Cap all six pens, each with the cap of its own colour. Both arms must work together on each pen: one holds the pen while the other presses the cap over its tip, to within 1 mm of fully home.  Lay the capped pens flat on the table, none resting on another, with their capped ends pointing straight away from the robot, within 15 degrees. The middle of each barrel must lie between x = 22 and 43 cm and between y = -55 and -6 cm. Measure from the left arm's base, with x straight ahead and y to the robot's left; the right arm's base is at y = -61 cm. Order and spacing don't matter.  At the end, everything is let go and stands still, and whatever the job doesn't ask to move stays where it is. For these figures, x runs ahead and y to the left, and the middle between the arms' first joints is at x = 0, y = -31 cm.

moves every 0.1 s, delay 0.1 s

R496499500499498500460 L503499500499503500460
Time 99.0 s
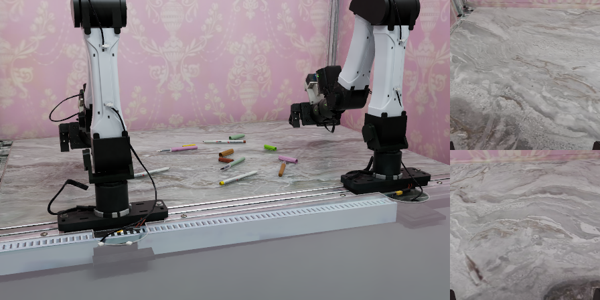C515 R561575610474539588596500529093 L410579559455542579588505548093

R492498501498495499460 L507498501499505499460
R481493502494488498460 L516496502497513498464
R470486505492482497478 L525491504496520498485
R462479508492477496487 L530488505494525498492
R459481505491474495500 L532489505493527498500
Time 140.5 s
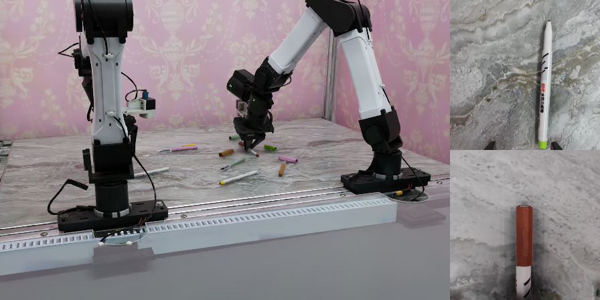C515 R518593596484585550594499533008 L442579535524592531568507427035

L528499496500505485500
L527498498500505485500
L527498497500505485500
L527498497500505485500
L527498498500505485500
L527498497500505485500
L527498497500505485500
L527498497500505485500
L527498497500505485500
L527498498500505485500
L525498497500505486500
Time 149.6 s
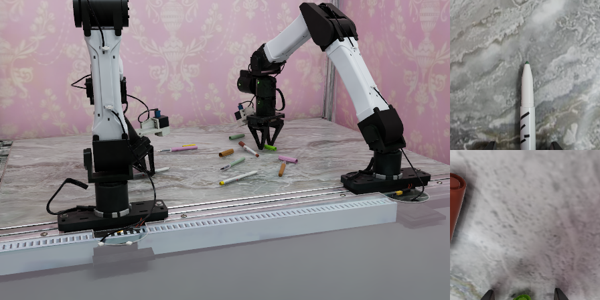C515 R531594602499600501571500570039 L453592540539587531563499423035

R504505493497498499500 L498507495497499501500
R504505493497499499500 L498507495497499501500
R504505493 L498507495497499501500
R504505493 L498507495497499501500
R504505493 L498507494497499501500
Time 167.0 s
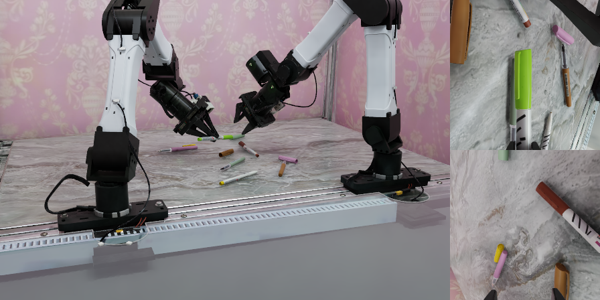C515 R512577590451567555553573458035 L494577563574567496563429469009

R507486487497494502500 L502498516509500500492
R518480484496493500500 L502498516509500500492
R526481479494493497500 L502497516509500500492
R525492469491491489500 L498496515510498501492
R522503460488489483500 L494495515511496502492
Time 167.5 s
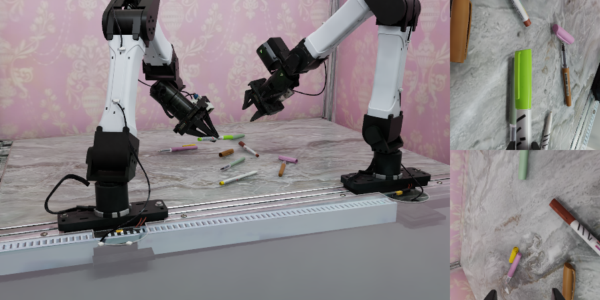C515 R520566591452565559552576460035 L494577562574568496563429469009

R521511456486488478500 L483492513514490507492
R520509457487489476500 L474488514518484510492
R520505458490489476500 L468487516520480513492
R522505458491489476500 L463487522521478515492
R525508459492490475500 L460490526520477516492
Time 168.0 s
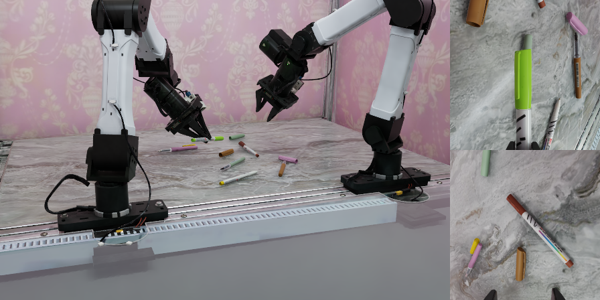C515 R529566581466579551571557458035 L488575556566575507573438473009

R527510460493490474500 L459494526519476517492
R527511461495489474500 L458495524517476518492
R528511462496489474500 L457494524517476518492
R529512463497489474500 L456494525517475518492
R530515463498490474500 L455495525517475519492
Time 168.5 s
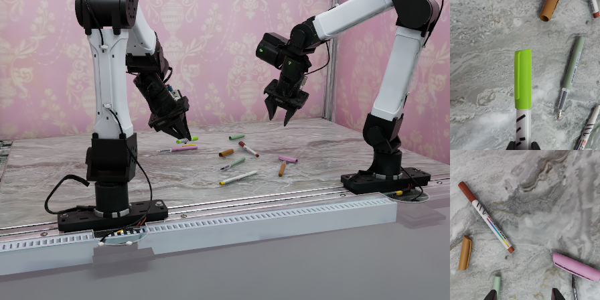C515 R538568571486587547588532466035 L475576552545585527590457487009

R533520464499490473500 L455496524516475519492
R536524463500489472500 L454496524515475520492
R534528471499492475500 L454496524515475520492
R528528479498494480500 L454497523514475520492
R520524487497497487500 L455505524514477519492
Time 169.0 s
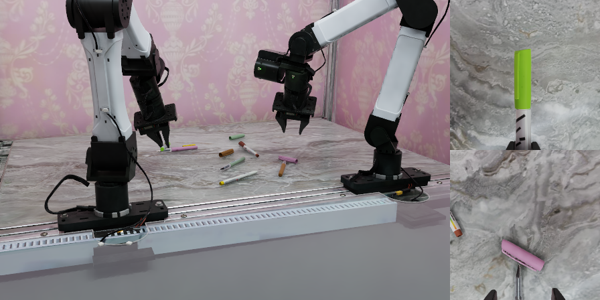C515 R546573562504586552597509479035 L462579549516592537598480508009

R514521489496498491500 L457510527513478518492
R508517490496498493500 L463510529513481515492
R506513490495498494500 L471510533513485512492
R506512489495498494500 L477509534513489509492
R507512488494498494500 L481507534513491507492
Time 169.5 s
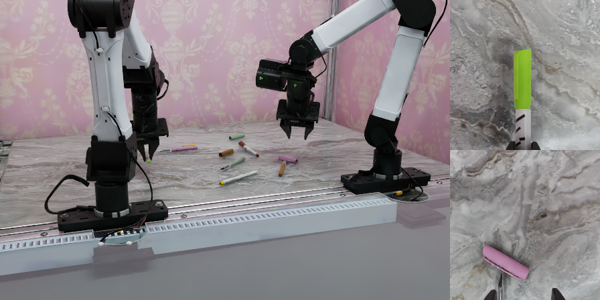C515 R549576562508584553598504480035 L452587548493592538597498524009

R507512488494498494500 L483504533513492506492
R508512487494499494500 L485501532513492505492
R508512487494499494500 L486500530513493504492
R508512487494499494500 L486501527512493504492
R508512487494499494500 L487502525510494503492
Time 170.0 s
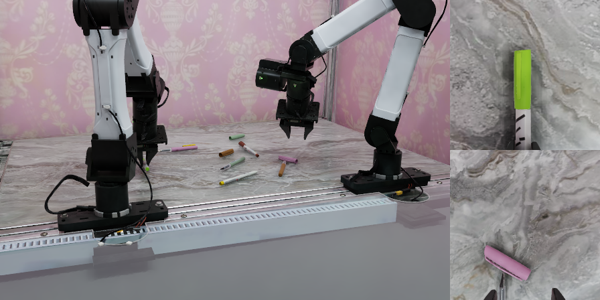C515 R548576562507584554598504480035 L449591551488591540596500527009

R508512487494499494500 L488504524509494503492
R508512487494499494500 L489506522508495503492
R508511488494499495500 L489506519507495503492
R506507490495499497500 L490505516506495502492
R504505493496500499500 L490504514505496502492
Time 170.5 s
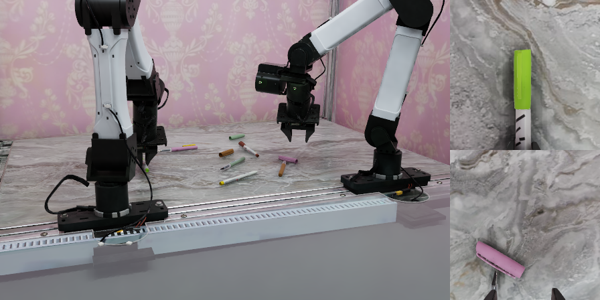C515 R550578561510585552598500481035 L449592554487589544596500528009

R501503494496500500500 L491504513505496502492
R501503494496500500500 L491504512505496502492
R500503494496500500500 L491504512505496502492
R500502494497500500500 L491504512504496502492
R500502494497500500500 L491504512504496502492
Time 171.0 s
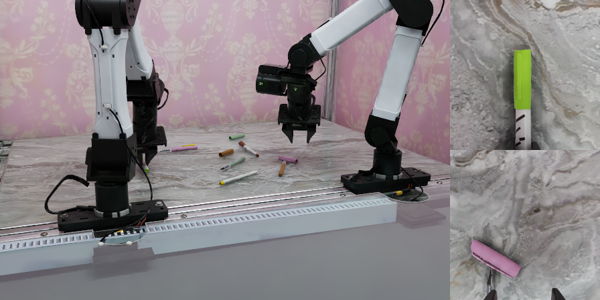C515 R550578560511585552598499481035 L448592554487589544596500529009

R500502495497500500500 L491504512504496502492
R501503495497500500500 L491504512504496502492
R501502495497500500500 L491504512504496502492
R500502495497500500500 L491504512504496502492
R501502495497500500500 L492503510504496502492
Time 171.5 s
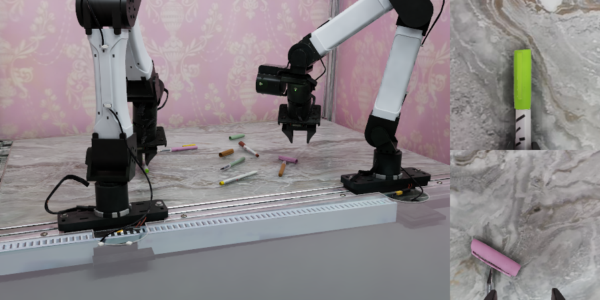C515 R550578560510585552598499481035 L448592555486588545596500529009

R501502495497500500500 L494501507503497501492
R500502495497500500500 L494501507503497501492
R500502495497500500500 L494501507503497501492
R501502495497500500500 L494501507503497501492
R500502495497500500500 L494501507503497501492
R500502495497500500500 L494501507503497502492
R501502495497500500500 L494501507503497502492
R500502495497500500500 L494501507503497501492
R500502495497500500500 L494501507503497501492
R500502495497500500500 L494501507503497502492
R500502495497500500500 L494501507503497502492
R500502495497500500500 L494501507503497501492
R500502496 L494501507503497501492
R500502497 L494501507503497502492
L494501507503497502492
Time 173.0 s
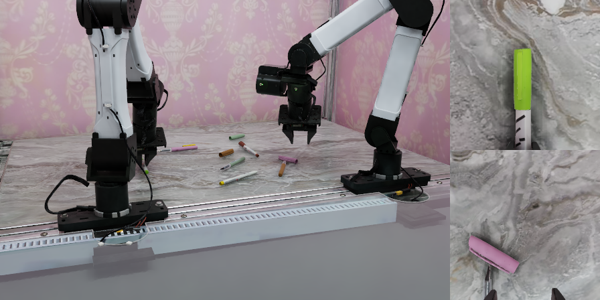C515 R550579559511586551598499482035 L448592555486588545596500530009

L494501506503497501492
L494501506502497501492
L494501506502497501492
L495501506502498501492
L495500506502498501492
L495501506502498501520
L495501506502498501520
L495501506502498501516
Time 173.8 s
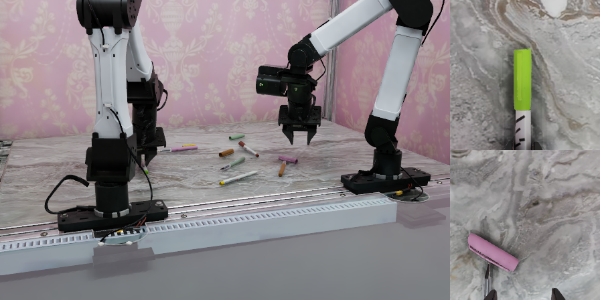C515 R550579559511586550598499481035 L447592556486588546595500530019

L500500500500500500500
L500500500
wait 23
R491495489 L500495499
R482489479 L501490498
R474483471 L501485496
R480484481501503502500 L501485499
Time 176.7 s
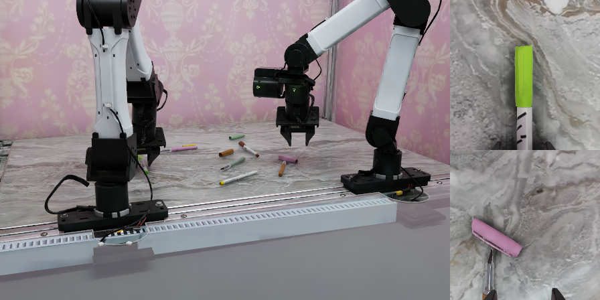C515 R547578554510586549599497484035 L447592555486589544595500530027

R483494481501505501500 L502474502503500500500
R484503478501505500500 L504463505506500500500
R479506475501503500500 L505456507508500500500
R483505484501503502500 L510451514509503499500
R492503495501504503500 L514452518507504499500
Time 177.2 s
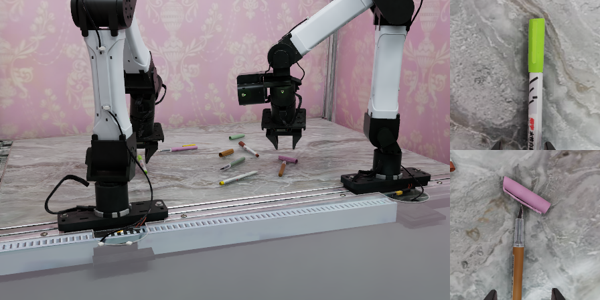C515 R538579545511586550599497485035 L447587549485591539595503530027

R498501501501504502500 L526459525504511498500
R498500502 L537464529502516498500
R498499502 L534473527502515498500
R498499502 L537481527500517498500
R498499502 L538483527499519499500
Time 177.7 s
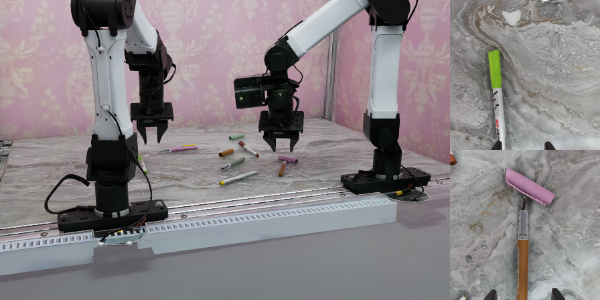C515 R537579544511586550598498482035 L455577555492592538598501519027

R498499502 L535482527501517499500
R498499502 L538480529501518498500
R498499502 L540481529500519498500
R498499502 L535483527501516499500
R498499502 L539485527501518499500
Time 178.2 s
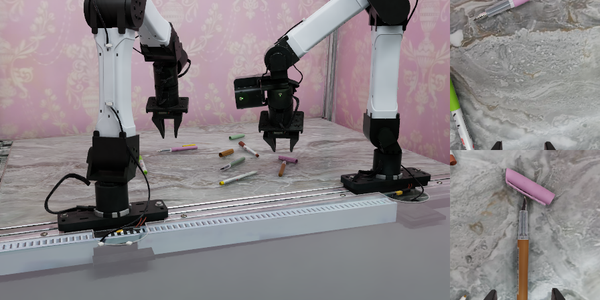C515 R537579544511586550598498482035 L466575563500595530600501499027

R498498502 L541487525500520499500
R498498501 L536487525501517499500
R498498501 L539488526501518499500
R498498501 L541490525499520500500
R498498501 L536489524501517499500
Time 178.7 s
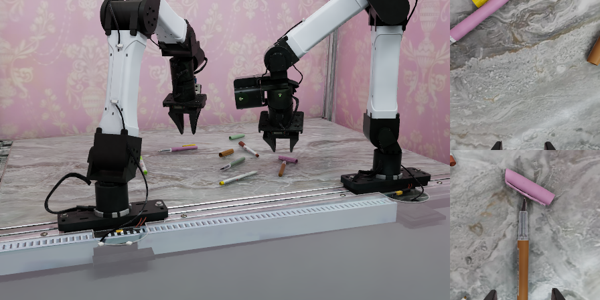C515 R537579544511586550598498481035 L477574570504597523598501479027

R498498501 L539492524500518500500
R498498501 L540494521499519500500
R498498501 L536493522501517500500
R499498501 L536496519500517500500
L532496515500516501500
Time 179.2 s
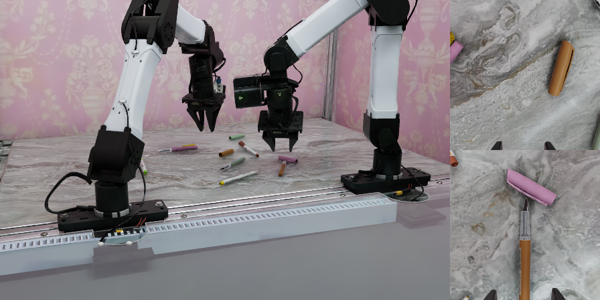C515 R537579544511586550598499481035 L489575578507599516592500460027

L532495518501515500500
L529496514501513500500
L524499510501511500500
L520500509502509499500
L518500508503507499500
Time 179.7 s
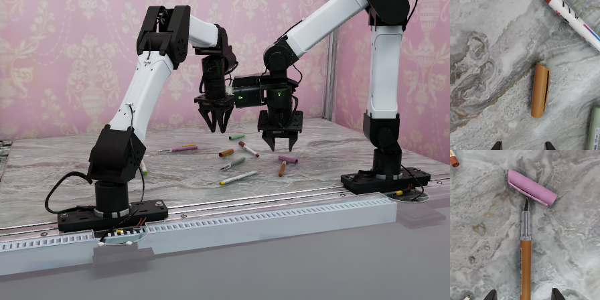C515 R537579544511586550598499481035 L496577582506599510585500447027

L518499509504506498500
L519498511505505498500
L518496511505505498500
L516497510505504498500
L515499509505503497500
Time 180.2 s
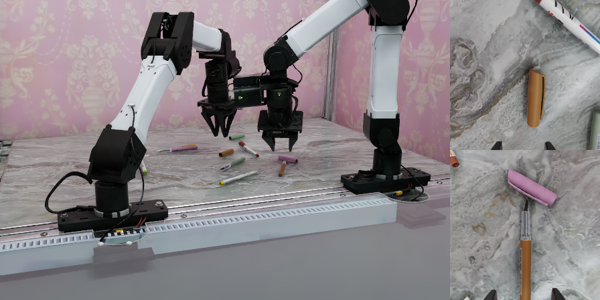C515 R537579544511586550598499481035 L498579583505600507583500444027

L514498509505503497500
L514497509506502497500
L514497509506502497500
L514497509506502497500
L513496508505502497500
L513496508505502497500
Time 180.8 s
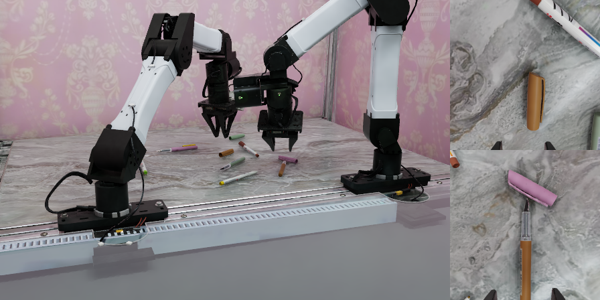C515 R537579544511586550598499481035 L498580583506600507582500443027

L513496508505502498500
L513496508505502498500
L513496508505502498500
L513496508505502498500
L513495508506502497500
L512495508506502497500
L509495508505501498500
L505495506504501498500
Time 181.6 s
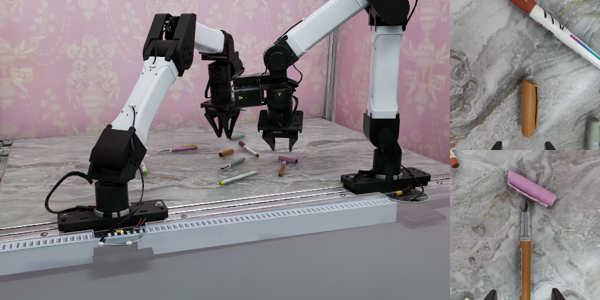C515 R537579544511586550598499481035 L500580584506599509582500442027

L504495505503501499500
L504495505503501499500
L504495505503500499500
L504495505503500499500
L504496505503500499500
L504496505503501499500
L504495505503501499500
L504495505503500499500
L504495505503500499500
L504495505503500499500
L504495505503500499500
R500508500 L505503505503501499515
R501515500 L506510505503501499515
R501524501 L506520504502501499508
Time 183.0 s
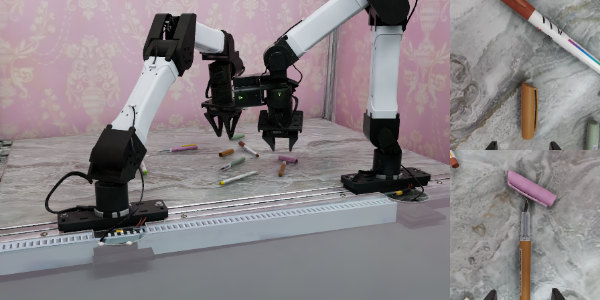C515 R537579544510586550598499481035 L501580584507599510581500442037

R503530501499501500500 L505527501
R501528501 L504526500
R499525502 L503523501
R498523502 L503520502
R500521502 L502516503
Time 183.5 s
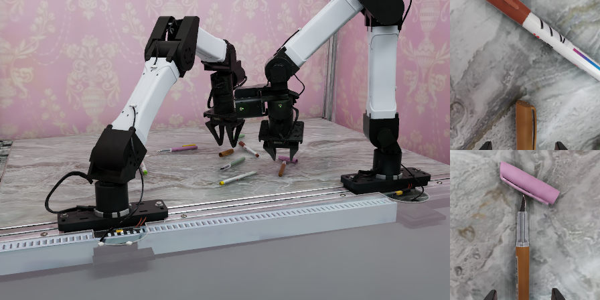C515 R537586545511586550598500480035 L502587584507599511581500441041

R501520502 L502516502
R501518501 L501515501
R501517501 L501515500
R502517500 L501515499
R502518500 L501516499
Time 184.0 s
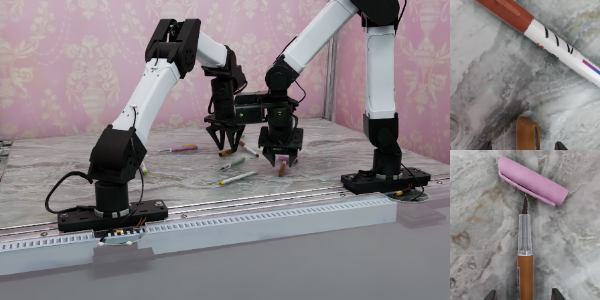C515 R537590546510586550598501479035 L503591586508599512581501441041

R502516499 L500514498
R502513499 L500511498
R502510499 L500508498
R503509499 L501507498
R504509498 L500507498
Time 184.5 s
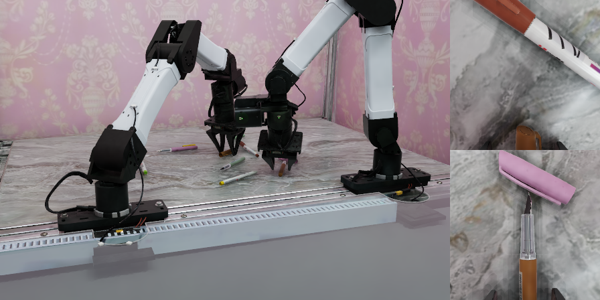C515 R537592547509586550598501480035 L503593586508599512581501441041

R504509498 L500507498
R504509498 L500507498
R504509498 L501507498
R504509498 L501507498
R504509498 L500507498
R504508498 L500507498
R503507498 L500507498
R503506498 L500507498
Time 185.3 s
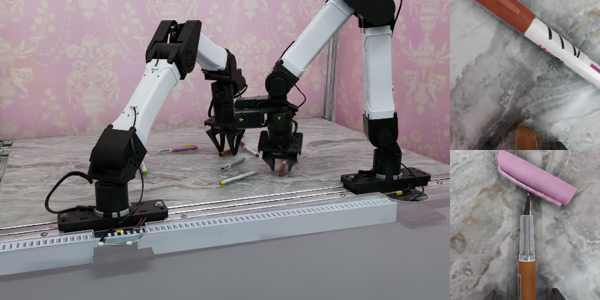C515 R537593547510586550598501480035 L503593586508599512581501441041

R503506498499500498465 L500507498500500500460
R503507498499500498465 L500507498500500500460
R504507497498500498485 L500507497499500500480
R504506496498500498491 L499507496499500500484
R504507496498500498491 L499507496499500500484
